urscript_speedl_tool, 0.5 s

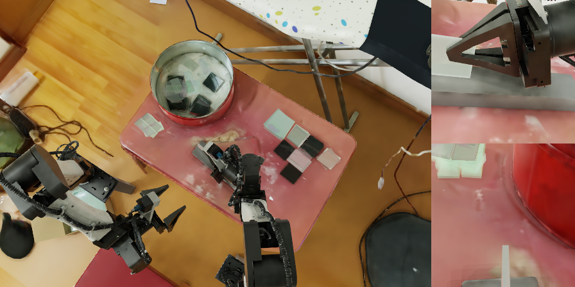R -28 979 192, -71 36 61, 65 -1 76, 3. L -120 940 49, 77 17 62, 64 -22 -73, 78. Camera 1038, 0 98 22, 100 0 0

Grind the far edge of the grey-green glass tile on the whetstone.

speedl(in_tool([-0.008, -0.004, -0.033, 0.02, -0.04, -0.01]), a=5) # right
rq_move(255) # right
speedl(in_tool([0.000, 0.000, 0.000, 0.00, 0.00, 0.00]), a=5) # left
rq_move(44) # left
